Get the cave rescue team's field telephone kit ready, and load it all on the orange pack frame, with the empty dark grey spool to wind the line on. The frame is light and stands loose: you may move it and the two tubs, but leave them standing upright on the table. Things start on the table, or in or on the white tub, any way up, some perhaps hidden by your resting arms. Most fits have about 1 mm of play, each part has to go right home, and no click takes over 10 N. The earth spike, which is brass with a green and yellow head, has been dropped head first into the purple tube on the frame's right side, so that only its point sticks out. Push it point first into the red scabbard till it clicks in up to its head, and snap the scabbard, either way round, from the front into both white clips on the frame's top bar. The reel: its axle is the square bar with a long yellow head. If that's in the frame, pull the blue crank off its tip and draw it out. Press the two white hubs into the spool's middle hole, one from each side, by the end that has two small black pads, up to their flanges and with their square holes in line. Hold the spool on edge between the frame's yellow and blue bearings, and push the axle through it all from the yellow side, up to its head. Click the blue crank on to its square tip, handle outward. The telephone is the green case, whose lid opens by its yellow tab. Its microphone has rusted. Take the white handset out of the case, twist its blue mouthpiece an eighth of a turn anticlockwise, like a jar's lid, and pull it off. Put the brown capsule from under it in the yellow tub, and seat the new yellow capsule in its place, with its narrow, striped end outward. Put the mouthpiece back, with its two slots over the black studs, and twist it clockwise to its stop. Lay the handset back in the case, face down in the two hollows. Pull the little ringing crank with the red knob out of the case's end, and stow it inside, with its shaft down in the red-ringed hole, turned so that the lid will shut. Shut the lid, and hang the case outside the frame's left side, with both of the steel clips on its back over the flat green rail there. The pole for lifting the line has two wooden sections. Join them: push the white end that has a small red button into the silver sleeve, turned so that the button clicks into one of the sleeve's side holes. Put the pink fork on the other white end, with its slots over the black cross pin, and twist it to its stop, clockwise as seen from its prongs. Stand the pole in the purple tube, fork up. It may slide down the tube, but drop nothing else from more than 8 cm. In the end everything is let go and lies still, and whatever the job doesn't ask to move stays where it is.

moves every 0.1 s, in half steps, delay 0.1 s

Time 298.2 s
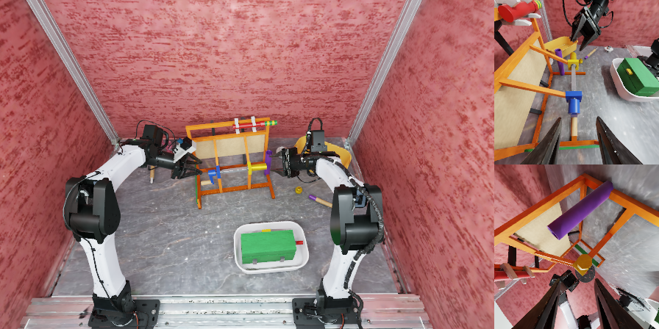C550 R521682399424552538512569429046 L459677390589545509512496401047

R493492485 L486520511500492516500
R493492488 L486520511500492516500
R494490490 L486520511500492516500
R494490490 L486520511500492516500
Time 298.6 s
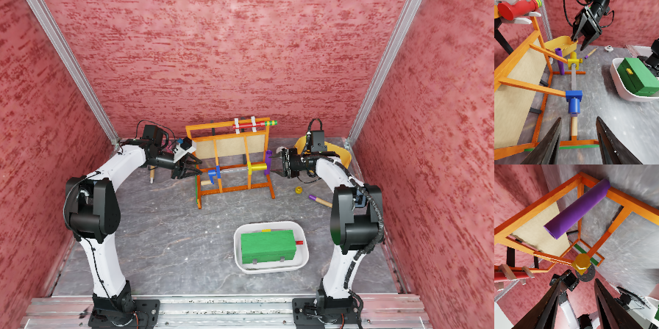C550 R521682399424553537511568427046 L459677390589545509512495401047

R494490490 L486520511499492514500
R494490490 L486520511499492514500
R494490490 L486520511499492514500
R494490490 L486520511499492514500
R494490490 L486520511499492514500
R494490490 L487518510499492514500
R495490491 L489514509500494512500
R495492491 L491508505500496507500
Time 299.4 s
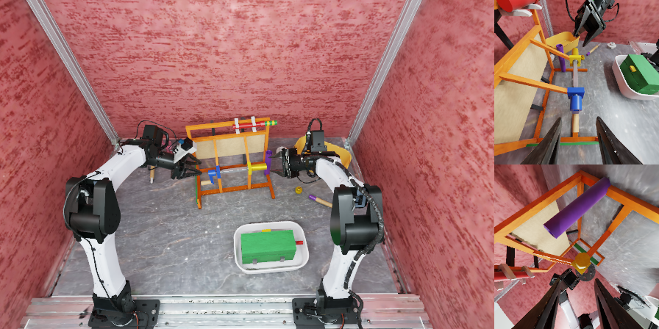C550 R520681398423552537511568427046 L458679391587549510514496401047

R497498495 L493506504500496504500
R500502496 L495504503
R500504496 L495504503
R500504496 L495504503
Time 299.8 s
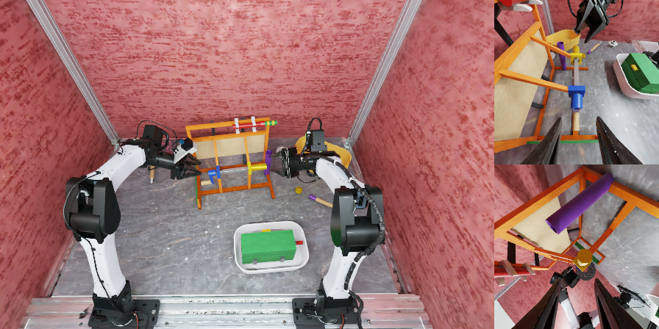C550 R520680398423552537511568428046 L458679391586550511515496401047

R501504497 L495502503
R501504497 L495502503
R501504497 L495502503
R501504497 L497502502
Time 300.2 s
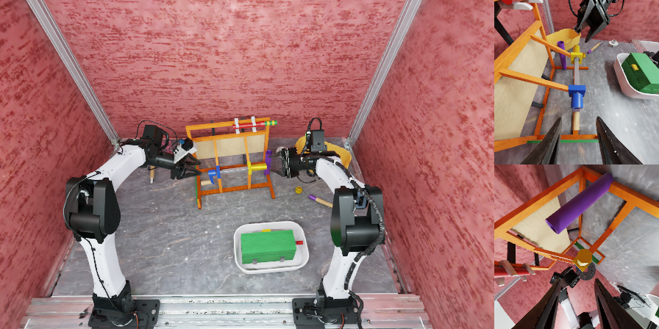C550 R520680398423552537511568428046 L458679391586550511515496401047

R501504497 L497502502
R501504497 L497502502
R480518505 L513514506506500501500
R464532510500500500500 L529524508508500502500
R464532515 L529526506507500503500
R468536524504502500500 L535528504507500503500
R478542532505506497500 L536524506508500502500
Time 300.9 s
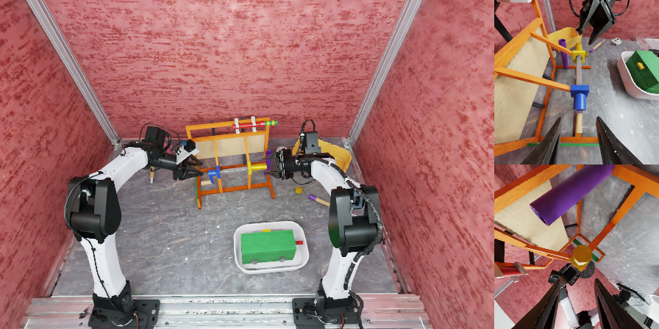C550 R514681397421551535512568428046 L459682393585551513516498401047

R481552535502506496500 L535526507507500500500
R484554531501506494500 L532524506507500500500
R487550529500506496500 L528520507
R493544528501506494500 L524522504
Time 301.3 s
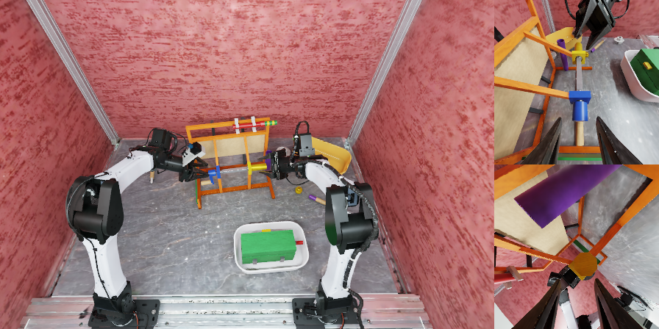C550 R510684399421550535512569429046 L464685393585550515516501401047

R493542528501506494500 L521524504
R494544525500506496500 L521528504
R492544526500506496500 L522530501
R496542524500506496500 L521528499
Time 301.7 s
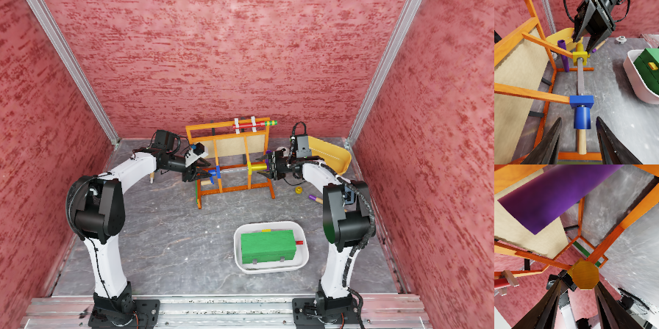C550 R508686400421550536512570429046 L466686394585550516516503401047

R499538522500506496500 L515524498
R503534520500506496500 L512518497
R504532518500506496500 L508516498
R503534517500506496500 L508516498
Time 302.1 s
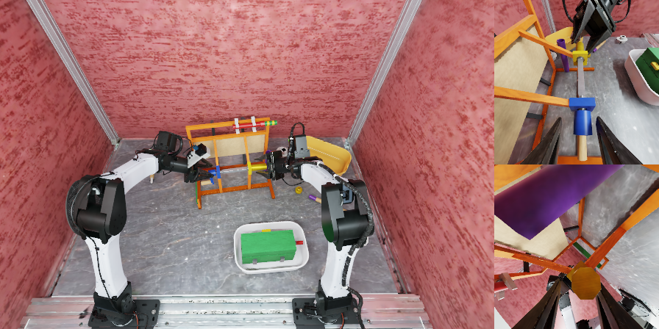C550 R507686400421549536512570429046 L467687394585550516517503401047

R503534517500506496500 L510516496
R503530512500504496500 L509516495
R503522512 L510516496
R502520511 L509516495
